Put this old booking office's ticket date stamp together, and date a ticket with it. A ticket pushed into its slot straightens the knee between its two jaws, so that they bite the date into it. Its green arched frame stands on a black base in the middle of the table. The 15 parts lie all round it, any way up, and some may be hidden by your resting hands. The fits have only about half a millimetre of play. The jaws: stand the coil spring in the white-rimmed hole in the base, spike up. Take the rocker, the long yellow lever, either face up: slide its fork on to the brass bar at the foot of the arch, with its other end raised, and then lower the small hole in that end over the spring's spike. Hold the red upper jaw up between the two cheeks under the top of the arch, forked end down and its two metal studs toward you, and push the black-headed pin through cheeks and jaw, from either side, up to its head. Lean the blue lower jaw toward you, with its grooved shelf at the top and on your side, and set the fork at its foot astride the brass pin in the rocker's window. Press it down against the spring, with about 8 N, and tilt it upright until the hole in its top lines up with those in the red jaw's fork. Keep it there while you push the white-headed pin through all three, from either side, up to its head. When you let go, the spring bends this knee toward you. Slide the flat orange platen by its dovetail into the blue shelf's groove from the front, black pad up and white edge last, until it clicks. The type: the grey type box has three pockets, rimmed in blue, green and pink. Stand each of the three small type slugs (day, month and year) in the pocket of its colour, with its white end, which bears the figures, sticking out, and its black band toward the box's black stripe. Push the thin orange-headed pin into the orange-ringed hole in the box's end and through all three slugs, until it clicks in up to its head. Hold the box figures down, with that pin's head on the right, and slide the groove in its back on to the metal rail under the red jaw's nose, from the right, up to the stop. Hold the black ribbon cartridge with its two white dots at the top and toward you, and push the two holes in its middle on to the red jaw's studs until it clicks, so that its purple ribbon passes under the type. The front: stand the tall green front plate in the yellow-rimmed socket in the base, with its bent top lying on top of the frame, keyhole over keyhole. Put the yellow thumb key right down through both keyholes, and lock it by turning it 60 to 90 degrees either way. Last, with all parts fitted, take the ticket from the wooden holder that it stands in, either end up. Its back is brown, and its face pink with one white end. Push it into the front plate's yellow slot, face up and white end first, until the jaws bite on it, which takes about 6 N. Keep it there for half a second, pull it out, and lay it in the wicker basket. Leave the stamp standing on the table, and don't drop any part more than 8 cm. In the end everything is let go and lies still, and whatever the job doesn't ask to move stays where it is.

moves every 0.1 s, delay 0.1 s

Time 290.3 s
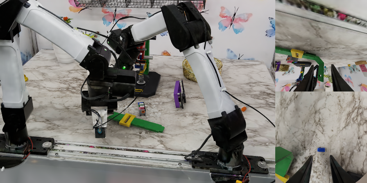C528 R470642508451587496495501600042 L470637467494586550401499490038

R499502499
R501504498
R501504499
R501504499
